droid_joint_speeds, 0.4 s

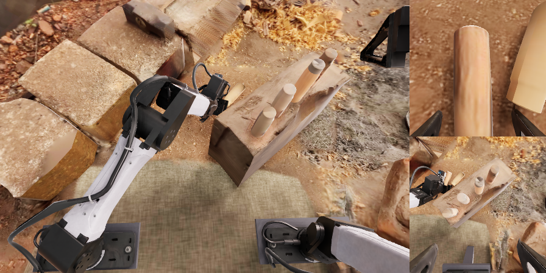R joints -14 77 100 -85 -6 -12, 271 -296 542, 48 -1 -88, 0 -100 1, 92. L joints -34 170 111 1 -7 -13, 499 -57 10, 51 -18 -84, -33 -94 0, 78. Camera 53 -4 784, 37 -2 -93, -3 -100 1

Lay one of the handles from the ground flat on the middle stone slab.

[0.00, 0.00, 0.00, 0.00, 0.00, 0.00, 0.00, -0.01, 0.00, -0.01, 0.00, 0.00, -0.01, 0.16]
